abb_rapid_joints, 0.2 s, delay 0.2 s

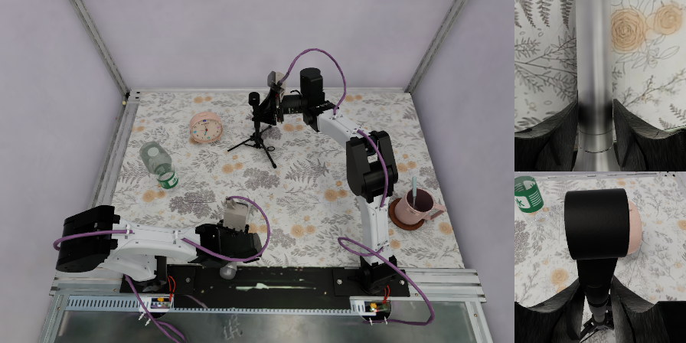R joints 20 127 99 9 -68 -16, 469 27 187, 3 99 -12, 100 -3 0, 22. L joints -81 76 36 -33 -34 -64, 102 85 30, 59 -15 -80, -22 -97 2, 31. Camera -183 -4 945, 51 3 -86, 2 -100 -2
T_ROB_R: MoveAbsJ [19.7,127.4,99.4,9.4,-67.6,-16.5], vmax, fine, tool0;
T_ROB_R: g_MoveTo 21.8;
T_ROB_L: MoveAbsJ [-81.4,75.7,35.7,-33.2,-33.7,-64.0], vmax, fine, tool0;
T_ROB_L: g_MoveTo 31.5;

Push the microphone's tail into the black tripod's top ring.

T_ROB_R: MoveAbsJ [19.7,127.4,99.1,10.3,-67.6,-16.1], vmax, fine, tool0;
T_ROB_R: g_MoveTo 0.0;
T_ROB_L: MoveAbsJ [-81.4,73.1,39.9,-41.2,-33.2,-63.5], vmax, fine, tool0;
T_ROB_L: g_MoveTo 0.0;
